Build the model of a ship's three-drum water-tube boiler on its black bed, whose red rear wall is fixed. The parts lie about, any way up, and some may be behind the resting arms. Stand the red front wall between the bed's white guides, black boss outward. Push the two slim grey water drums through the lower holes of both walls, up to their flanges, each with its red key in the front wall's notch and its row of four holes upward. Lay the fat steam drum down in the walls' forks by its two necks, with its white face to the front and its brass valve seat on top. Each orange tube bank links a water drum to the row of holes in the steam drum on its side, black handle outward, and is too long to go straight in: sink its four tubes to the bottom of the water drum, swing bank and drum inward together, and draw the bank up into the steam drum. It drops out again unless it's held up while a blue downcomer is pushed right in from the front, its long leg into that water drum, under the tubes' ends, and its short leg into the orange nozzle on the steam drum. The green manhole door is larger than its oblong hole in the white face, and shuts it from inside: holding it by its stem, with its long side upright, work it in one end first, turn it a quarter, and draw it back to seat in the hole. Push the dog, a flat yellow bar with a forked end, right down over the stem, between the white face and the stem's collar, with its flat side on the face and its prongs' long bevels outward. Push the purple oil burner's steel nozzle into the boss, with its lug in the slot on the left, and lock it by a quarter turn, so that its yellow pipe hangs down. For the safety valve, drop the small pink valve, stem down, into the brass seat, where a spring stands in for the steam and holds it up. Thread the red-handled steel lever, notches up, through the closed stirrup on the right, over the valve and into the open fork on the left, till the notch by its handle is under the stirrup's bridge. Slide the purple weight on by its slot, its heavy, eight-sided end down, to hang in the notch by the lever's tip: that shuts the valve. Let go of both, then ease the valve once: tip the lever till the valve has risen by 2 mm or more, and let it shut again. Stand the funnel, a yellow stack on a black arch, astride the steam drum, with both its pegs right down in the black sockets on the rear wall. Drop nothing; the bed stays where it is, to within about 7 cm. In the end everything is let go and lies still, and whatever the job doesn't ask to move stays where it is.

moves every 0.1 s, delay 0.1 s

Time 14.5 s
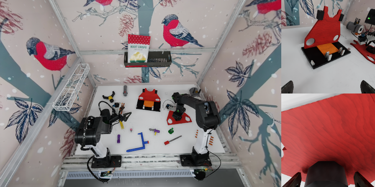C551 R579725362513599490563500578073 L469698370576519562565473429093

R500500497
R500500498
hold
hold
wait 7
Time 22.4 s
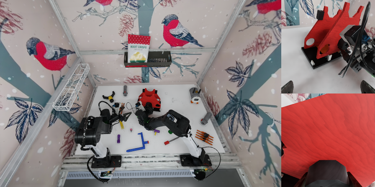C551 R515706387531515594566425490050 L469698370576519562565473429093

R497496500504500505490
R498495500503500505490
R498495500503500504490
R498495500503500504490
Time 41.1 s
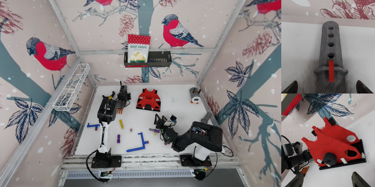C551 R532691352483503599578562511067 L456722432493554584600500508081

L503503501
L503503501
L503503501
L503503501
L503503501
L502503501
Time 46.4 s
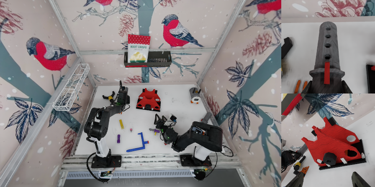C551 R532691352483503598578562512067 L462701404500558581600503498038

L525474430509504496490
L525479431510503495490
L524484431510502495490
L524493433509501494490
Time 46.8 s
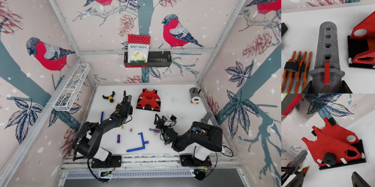C551 R532691352483503598578562512067 L470700378505558581599505490038

L523500434509501494490
L522510440508500494490
L521517445508499493490
L519521465508498492490
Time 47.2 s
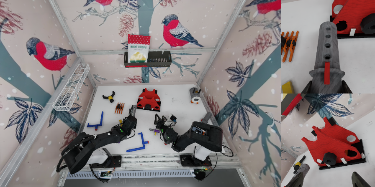C551 R532691352483503598578562512067 L479707353511558581598508481038

L517522483509498490490
L513516503509497489490
L513506513510498487490
L516492519511499486490
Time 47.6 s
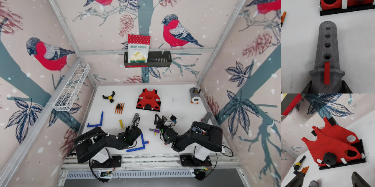C551 R532691352483503598578562512067 L481721344510559580597513479038

L513490519509500488490
L512488524507501490490
L513486530505502491490
L514486529504502492490
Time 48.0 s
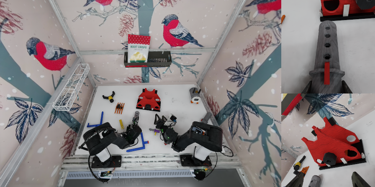C551 R532691352483503598578562512067 L483722350510554584598509483038

L516486524504503493490
L515486514504504493490
L513486509504504493490
L511486506504504493490
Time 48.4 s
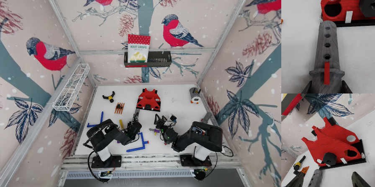C551 R532691352483503598578562512067 L484723356510554584598508483038

L511486505504503493490
L511486505504503493490
L510486505504503493490
L510486505505503493490
L510486505504502493490
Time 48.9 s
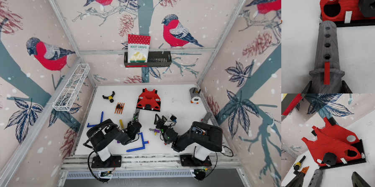C551 R532691352483503598578562512067 L484722356511554583598508482038

L510486505504502493490
L510486504504502493490
L510486504504502493490
L510486504504502493490
L510486504504502493490
L510486505504502493490
L509486504504502493490
L508487504504501494490
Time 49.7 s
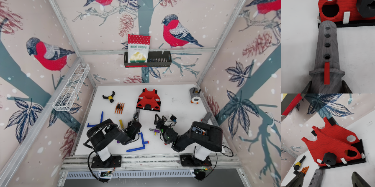C551 R532691352483503598578562512067 L485722356512554583598507481038

L506487504504501495490
L506488504504501495490
L506488504504500495490
L505488504504500495490
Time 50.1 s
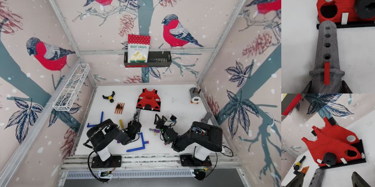C551 R532691352483503598578562512067 L485722356513554583598506481038

L505488504504500495490
L505489504504500496490
L504489504504500496490
L504489504504500496490
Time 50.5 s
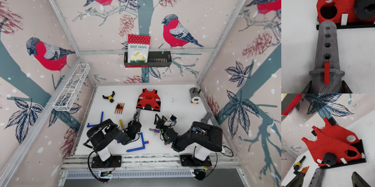C551 R532691352483503598578562512067 L486722356514553584598506480038

L504489503504500496490
L504489503503500496490
L504490503503500496490
L504490503503500496490
L504490503503500496490
L504490503503500496490
L504490503503500496490
L504490503503500496490
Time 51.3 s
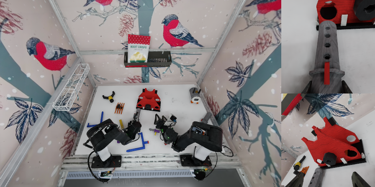C551 R532691352483503598578562512067 L486722356514553584598505481038

L503491503503500497490
L503493502502500497490
L502496501
L501498500
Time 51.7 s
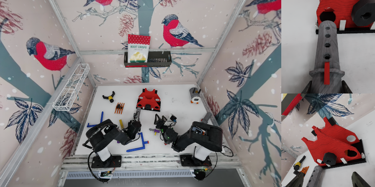C551 R532691352483503598578562512067 L487720357515551585598503481038

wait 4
L501499506
L503499511
L503499515499499500490
L503501516
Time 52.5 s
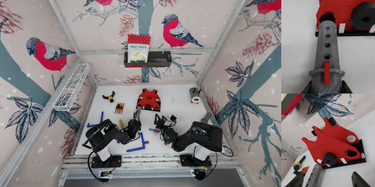C551 R532691352483503598578562512067 L487719358516550585598501481038

L500507509497500503490
L497513502495501505490
L496515498495501506490
L496514498496501506490
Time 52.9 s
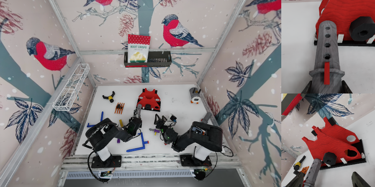C551 R532691352483503598578562512067 L489716363517548586598498482038

L496512499497500505490
L497512499497500505490
L497512499497500505490
L497512499497500505490
L496512499497500505490
L496511499497500505490
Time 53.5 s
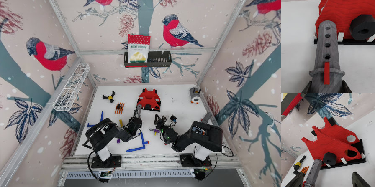C551 R532691352483503598578562512067 L489716362517549586598499482038

L496510499497500504490
L497507500498500504490
L497507500498500503490
L497507500498500503490
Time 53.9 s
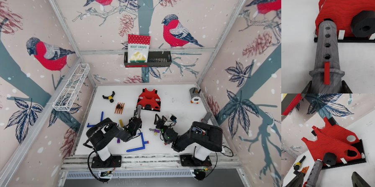C551 R532691352483503598578562512067 L489717362516550585598500482038

L497507500498500503490
L497507500498500503490
L497507500498500503490
L497507500498500503490
L497507500498500503490
L498506499498500503490
L498504499
L499502499
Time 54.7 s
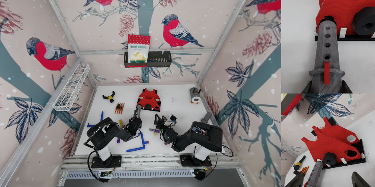C551 R532691352483503598578562512067 L488718362515551584598501482038

hold
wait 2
L501500506
L502500511
L503500517
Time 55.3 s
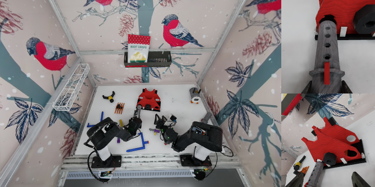C551 R532691352483503598578562512067 L488719363514552584598502482038

L504500520
L504500522
L504501524
L504501524
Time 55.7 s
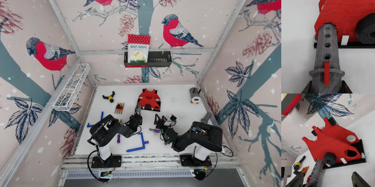C551 R532691352483503598578562512067 L489719369514552584598502482038

L505501524
L505500524
L505500524
L504501522
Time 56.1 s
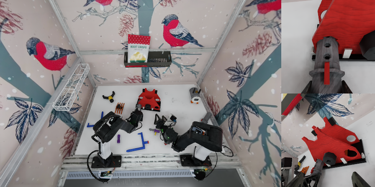C551 R532691352483503598578562512067 L491719377514552584598502483038

L504501520
L504501516
L503501513
L503501511
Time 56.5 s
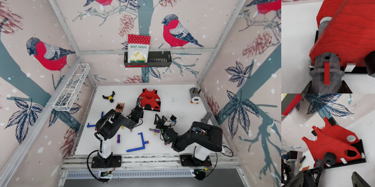C551 R532691352483503598578562512067 L492719384514552584598502482038

L503501511
L503501511
L503501510
L502501508
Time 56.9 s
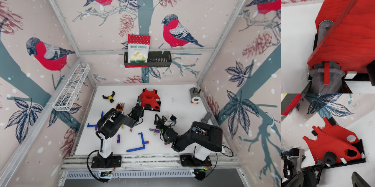C551 R532691352483503598578562512067 L493719387514552584598503482038

L502501508
L501501506
L501501505
L501501505
